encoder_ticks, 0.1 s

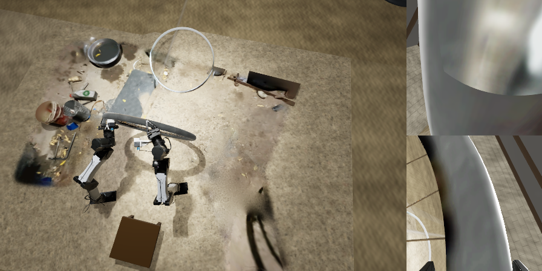R joints -10 79 109 -19 -32 -71, 379 -285 599, 91 39 16, -5 -28 96, 66. L joints -43 123 134 10 -40 53, 502 -13 525, 96 -3 28, 16 -77 -62, 27. Camera 63 -556 1414, 25 -3 -97, -12 -99 0
1931,2952,3282,1835,1679,1241,66,1557,3450,3575,2163,1597,2653,27

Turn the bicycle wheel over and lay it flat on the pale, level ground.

1946,2969,3301,1842,1705,1236,66,1557,3450,3575,2163,1597,2653,0
